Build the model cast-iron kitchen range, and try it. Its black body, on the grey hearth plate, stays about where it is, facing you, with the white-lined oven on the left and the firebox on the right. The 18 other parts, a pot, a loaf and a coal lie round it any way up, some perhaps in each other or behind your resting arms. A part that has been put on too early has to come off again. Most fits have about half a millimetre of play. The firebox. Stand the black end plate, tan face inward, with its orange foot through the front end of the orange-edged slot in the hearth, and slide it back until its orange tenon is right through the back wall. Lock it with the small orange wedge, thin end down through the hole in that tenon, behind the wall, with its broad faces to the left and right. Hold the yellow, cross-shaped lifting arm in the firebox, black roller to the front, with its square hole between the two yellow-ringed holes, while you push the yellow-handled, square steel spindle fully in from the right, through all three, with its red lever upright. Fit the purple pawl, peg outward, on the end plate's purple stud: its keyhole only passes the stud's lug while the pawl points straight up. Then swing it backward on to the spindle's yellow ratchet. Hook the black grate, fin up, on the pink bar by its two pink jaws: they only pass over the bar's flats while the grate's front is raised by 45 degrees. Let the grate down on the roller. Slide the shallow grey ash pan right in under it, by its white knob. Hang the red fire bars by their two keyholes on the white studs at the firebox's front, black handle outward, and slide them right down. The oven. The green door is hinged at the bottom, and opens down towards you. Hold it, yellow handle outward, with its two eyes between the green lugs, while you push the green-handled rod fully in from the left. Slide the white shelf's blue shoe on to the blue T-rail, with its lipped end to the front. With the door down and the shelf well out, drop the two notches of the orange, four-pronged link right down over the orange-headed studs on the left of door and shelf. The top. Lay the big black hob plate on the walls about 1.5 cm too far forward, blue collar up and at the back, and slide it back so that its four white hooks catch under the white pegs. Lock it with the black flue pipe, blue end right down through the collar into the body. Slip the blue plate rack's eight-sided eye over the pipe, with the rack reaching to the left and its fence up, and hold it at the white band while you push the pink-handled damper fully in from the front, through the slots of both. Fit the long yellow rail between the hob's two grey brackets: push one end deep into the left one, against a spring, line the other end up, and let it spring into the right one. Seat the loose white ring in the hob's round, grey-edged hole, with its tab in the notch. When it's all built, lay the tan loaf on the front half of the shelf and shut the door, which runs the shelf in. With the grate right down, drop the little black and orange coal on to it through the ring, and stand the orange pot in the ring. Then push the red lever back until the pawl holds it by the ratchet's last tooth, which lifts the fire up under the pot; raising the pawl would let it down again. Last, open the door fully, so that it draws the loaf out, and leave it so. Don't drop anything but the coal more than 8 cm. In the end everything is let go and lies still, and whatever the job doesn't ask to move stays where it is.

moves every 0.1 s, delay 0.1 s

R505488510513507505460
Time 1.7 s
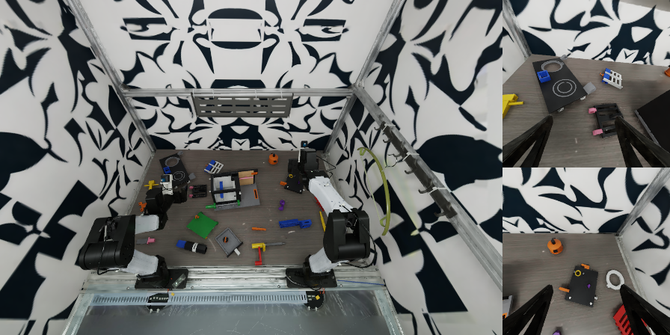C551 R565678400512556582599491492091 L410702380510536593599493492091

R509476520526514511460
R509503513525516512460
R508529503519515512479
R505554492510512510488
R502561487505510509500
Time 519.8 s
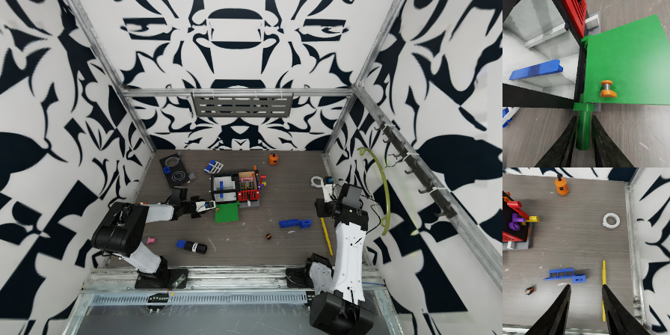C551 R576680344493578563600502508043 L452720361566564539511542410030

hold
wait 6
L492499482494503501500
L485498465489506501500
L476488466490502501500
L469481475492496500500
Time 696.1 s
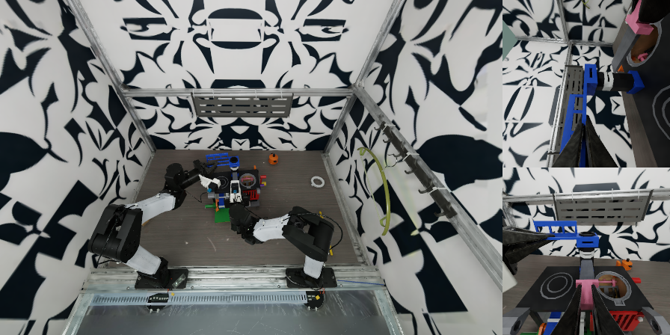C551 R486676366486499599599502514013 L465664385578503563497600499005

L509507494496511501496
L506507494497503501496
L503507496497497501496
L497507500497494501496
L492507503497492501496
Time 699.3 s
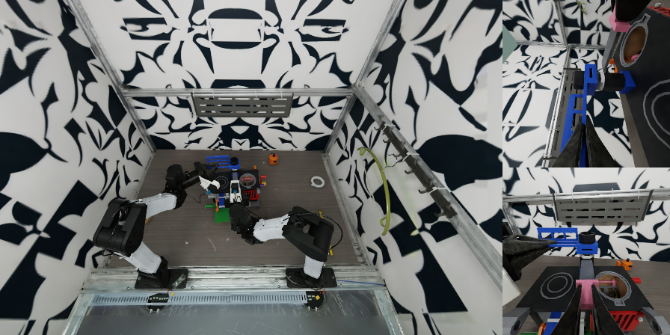C551 R486676366486499599599502514013 L465668386580503560497600499005

L499504499503497499496
L499504499503497499496
L499505499502497499496
L499506499502497499496
L499506499501497499496
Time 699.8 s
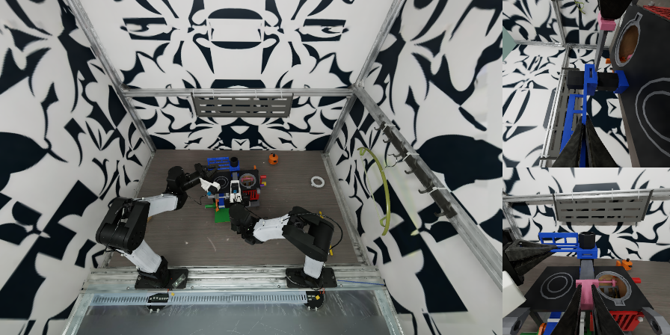C551 R486676366486499599599502514013 L465671386580503560497600499005

L499503500502497499496
L500499499502497499496
L500498499502497499496
L499497499503497499496
L499497499503497499496
L499497499503497499496
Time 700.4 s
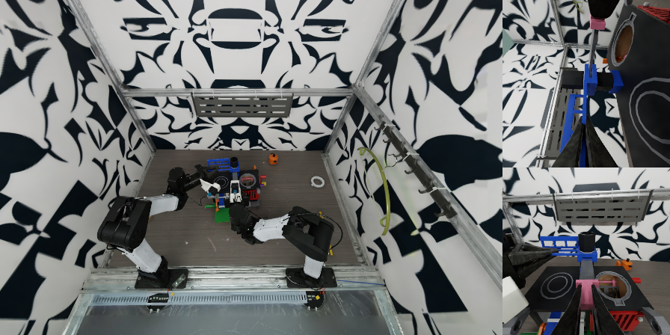C551 R486676366486499599599502514013 L465673386580504560496600498005

L500497500502497499496
L500497500
L499497500
L499497500
L500497500
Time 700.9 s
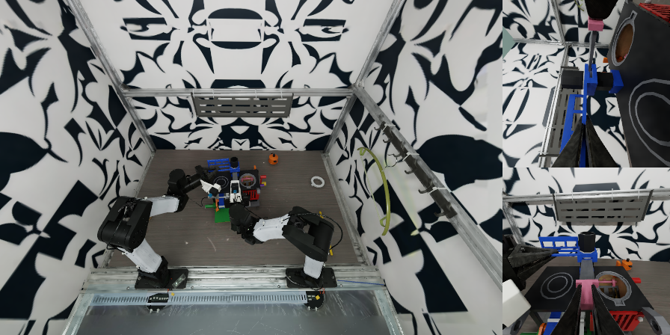C551 R486676366486499599599502514013 L465673386579503562497600500005

L500497500
L500497500
L500497500
L500497500
L500497500
L500497500
L500497500
L500497500
L500497500
L500497500
L500497500
L500497500
L500497500
L500497500
L500496499
L500495499501500501496
L500496499
hold
L500504501
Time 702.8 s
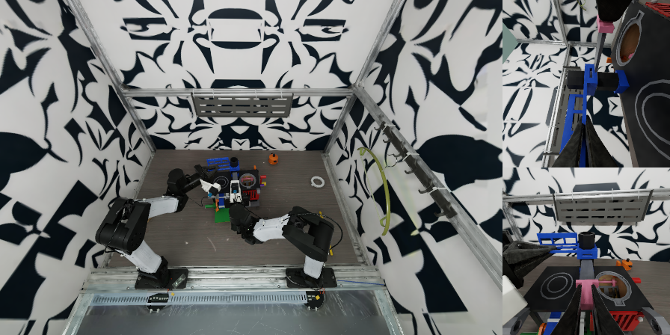C551 R486676366486499599599502514013 L465671385578501562498600501005

L500505501
L500505501
L500505502
L500504502
L500503502
L500503501
L500503501
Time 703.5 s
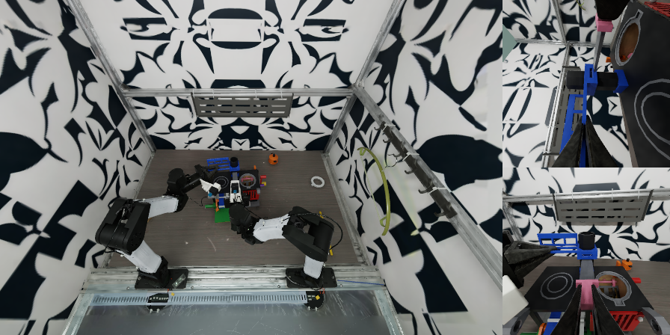C551 R486676366486499599599502514013 L465671385578502562497600501005

L500503501
L500503501
L500503501
L500503501
L500503501
L500503501
L500503501
L500502500
L499502500
L500502500
L499502500
L499502500
L499502500
L500502500
L500502500
L499503501
L497505502498500501496
L498505501
L499505501
L499505501
L499505501
L499505501
L499505501
L499505500
L499504500
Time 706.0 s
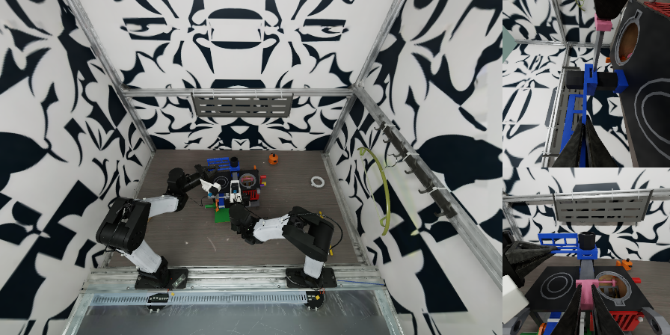C551 R486676366486499599599502514013 L465671386579503562496600501005

hold
L499495500
L499494500
L499494500
L499494500
L499494500
L499494500
L500494499
L500494499
L500494499
L500494500
L500495499
L500494499
L500495500
L500495500
L500495500
L500495500
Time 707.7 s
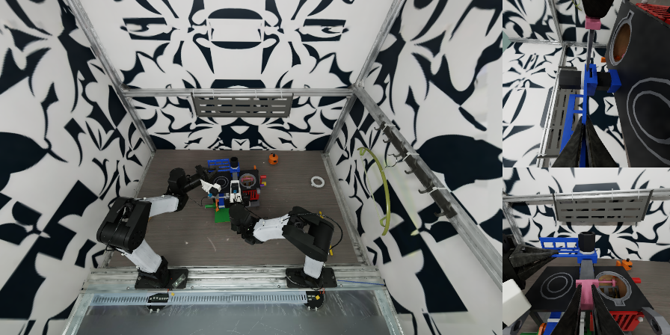C551 R486676366486499599599502514013 L465673386579505561495600498005

L500498500
hold
L500502500
L500503500
L500503500
R499499502500498502490 L500503500
R498498504500496503490 L500503500
R499499507500497503490 L500503500
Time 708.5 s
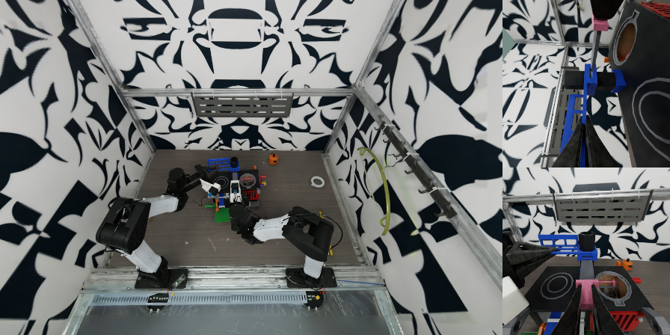C551 R486676366486499599599502514013 L465672386579503562496600500005

R501500508500498503490 L500503500
R500500505500498503490 L500503500
R499500505 L500503500
R498500506500499502490 L500502500
R498500505 L500502500
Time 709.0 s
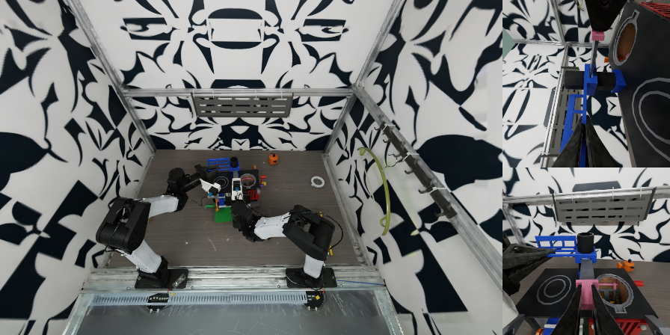C551 R487676369485499599599503515013 L465672386579503562496600500005

R498500503 L500503500
R497498501
R497498501
R497498501
R497498501
R498498501
R498498501
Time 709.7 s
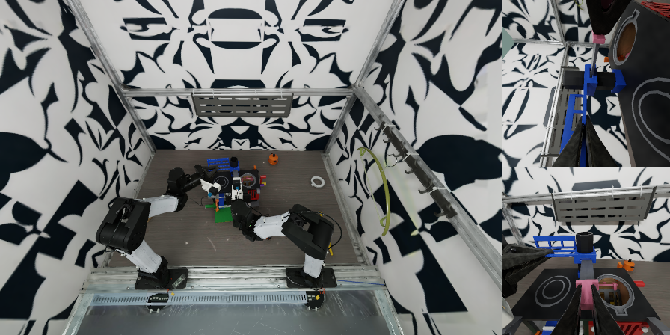C551 R487676370485499599599503515013 L465672386579503562496600500005

R498499501
R498499501
R498499501
R499499501
R498499501
R498499502
R498499502
R498499502
R498499502
R499499502
R498499502
R498499502
R499499502
R499499502
R498499504
R497500506500498499490
R496500509
R500500500500500500490
hold
R501500499
hold
R501500498
R502500497
R502500496
R502500495
R503501494
R503500494
R504500493
R505500493
R505500493
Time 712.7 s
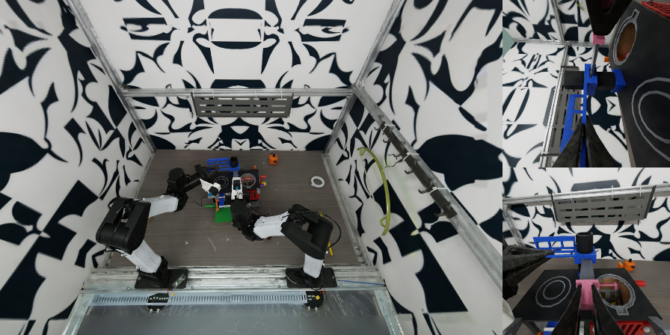C551 R487676370485499599599504515013 L465672386578503562496600500005

R505500489
R505500485499500498490
R505500485
R505498484499499499490
R506498485
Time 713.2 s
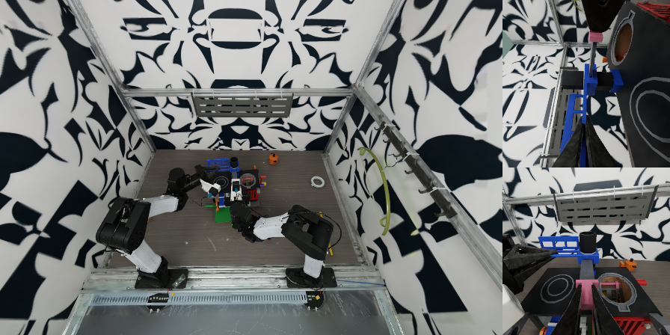C551 R486676368484499599599505516013 L465673386579504561494600500005

R506499485499499498490
R507501490
R509502495499501498490
R510503499499502498490
R509502498499502498490
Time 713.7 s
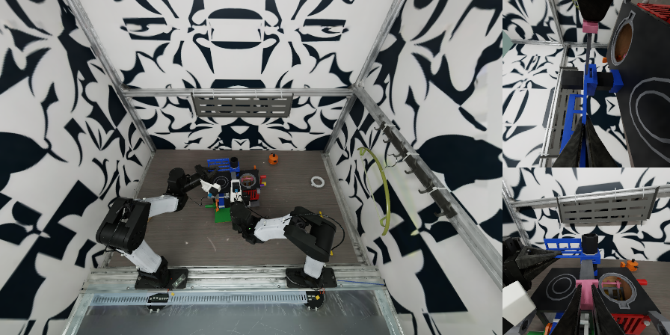C551 R485675366482499598598506518013 L465673386579504561495600500005

R508502497499502498490 L500498501
R508503497499502498490 L499498501
R508502497499502498490 L499498501
R508502497499502498490 L500498500
R508502497499502498490 L500498500
R508502497499502498490 L499498500
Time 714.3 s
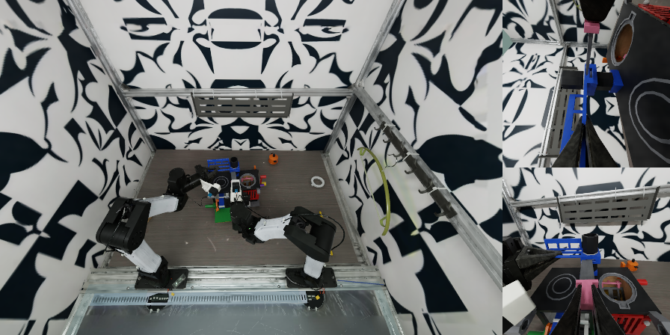C551 R485675366482499598598505518013 L465673386579504561495600499005

R507502497 L499498501
R505501498 L500498500
R503501499 L500498500
L500498501
L500498501
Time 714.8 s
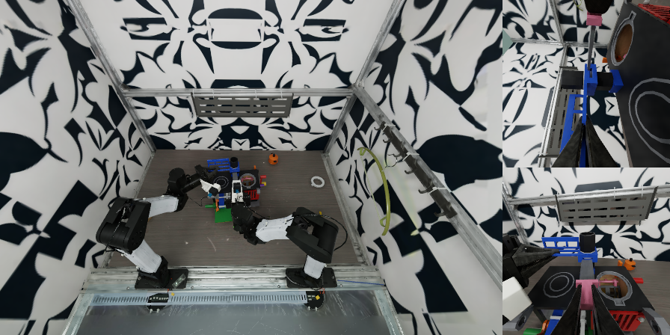C551 R487675366483500598598504517013 L465673386579504561496600499005

L500498501
L500498500
L500498500
L500498501
L500498501
L500498501
L500498500
L500498500
L500498500
L500498500
L500498500
L500498500
L500498500
R499499503
R497498505501499500490
R496498505
R496499507
R495499509
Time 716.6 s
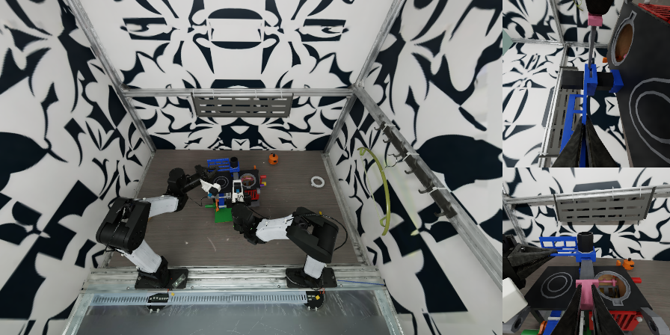C551 R487675366484500599599504516013 L465673386579504562496600499005

R494499508
R493500509501499500490
R492500510
R492500509
R492500507
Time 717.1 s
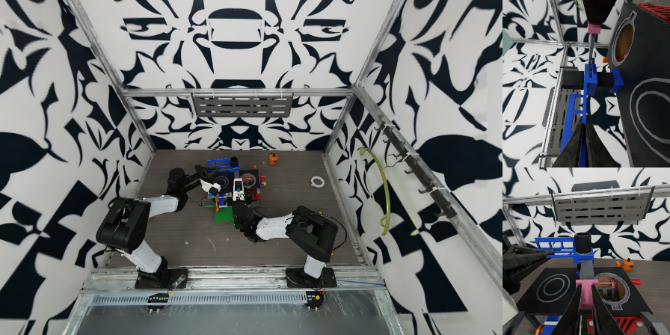C551 R488675368485500599599504515013 L465673386579504562496600499005

R492499505
R491499505
R491499504
R492500504
R494500503
R497500502
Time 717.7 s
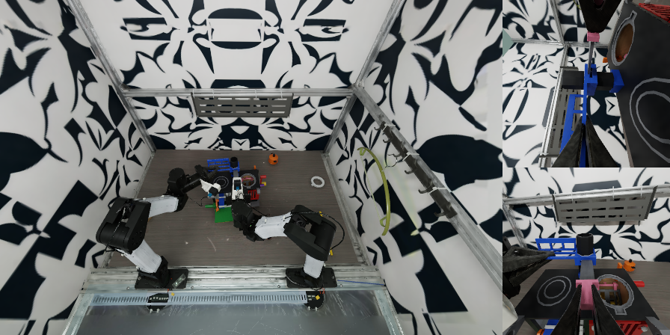C551 R487675369484499599599504516013 L465673386579504562496600499005

R498499501
hold
hold
hold
hold
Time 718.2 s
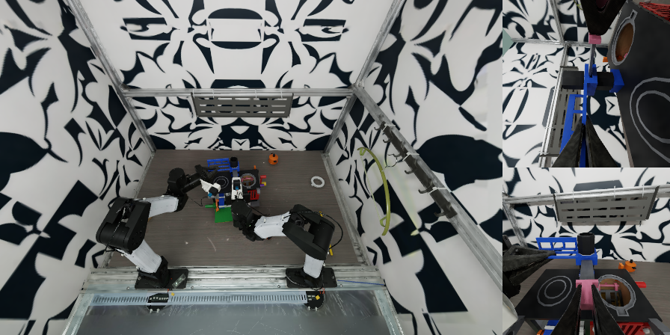C551 R486676370483499599599504517013 L465673386578504562496600499005

R499499501
R499499502
R499499502
R500499502
R500499502
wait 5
R499499504
R498500506
R500500500
hold
hold
R501500499
R501500498
R502500497
R502500496
R502500495
R503500494
R503500493
R504500493
R504500492
R505500492
R505500492
R506501488499501500490
R507502484498501499490
R507502484
R507501483
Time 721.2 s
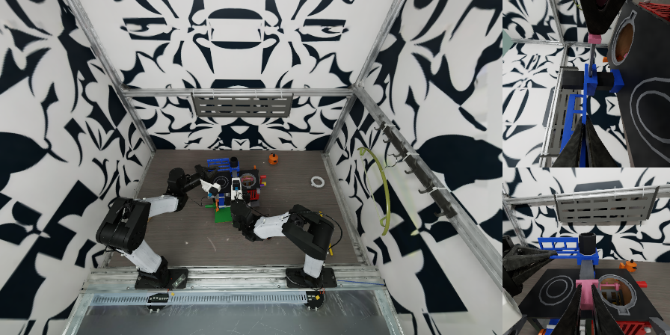C551 R486675369483499599598504517013 L465672386579504562495600500005

R508502483
R508504483498501499490
R509505489
R510505495498502499490
R510504499498502499490
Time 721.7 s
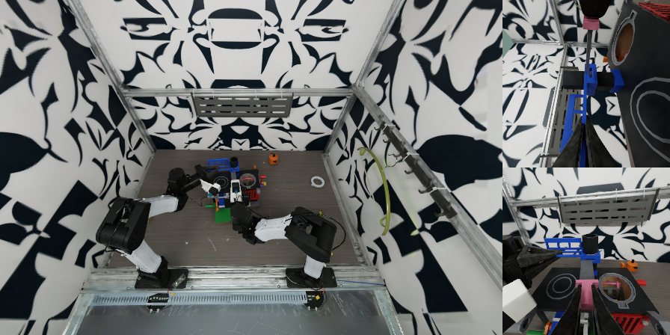C551 R485674366481499598598504519013 L465672386579504562495600500005

R509504498498502499490
R508504497
R508504496
R508503496
R507503496
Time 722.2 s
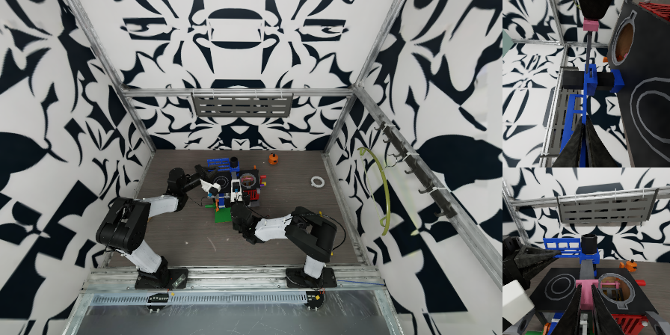C551 R485674366482499598598504518013 L465672386579504562495600500005

R507503496
R506503496
R505504497
R503503499
hold
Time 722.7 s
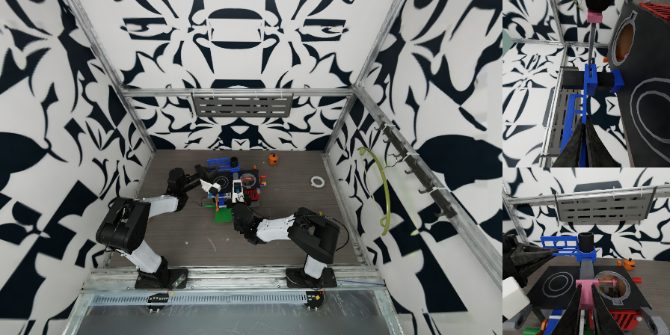C551 R487675366483500599598504517013 L465672386579504562495600499005

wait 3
R498500502
R497500504
R495500506501500500490
R493500507
R493500507
R493499506
R493499505
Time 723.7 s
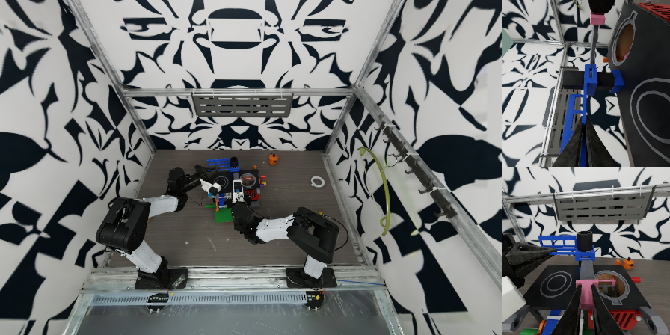C551 R488676366484501599599504516013 L465672386579504562496600499005

R493498504
R493499504
R492498504
R494499504
R496499502
R499499501
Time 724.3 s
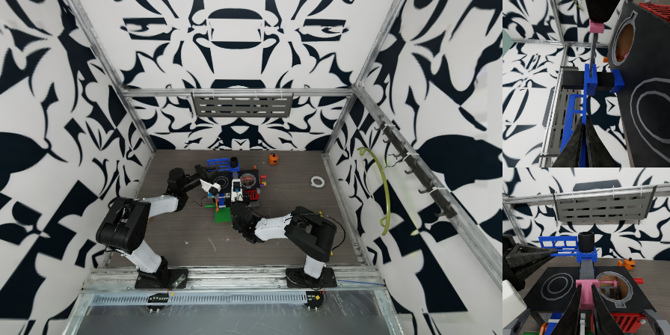C551 R486676367484500599599504516013 L465672386579504562496600499005

hold
hold
hold
hold
hold
